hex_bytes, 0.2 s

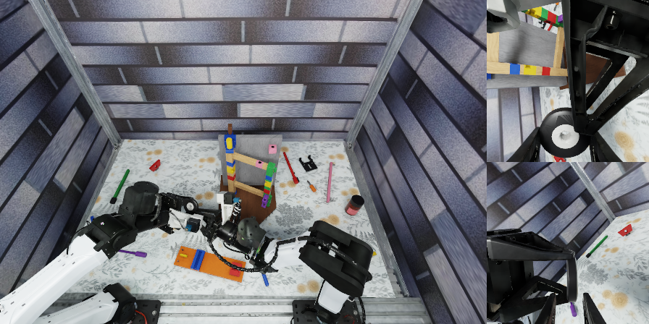R -139 670 355, -87 -8 49, 33 64 69, 28. L -167 657 371, 55 60 58, -15 76 -64, 47. Camera 875, 0 77 64, 100 0 0

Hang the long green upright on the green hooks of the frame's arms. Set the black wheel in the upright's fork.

8027FB7FD800800800B59800800800800800800F41
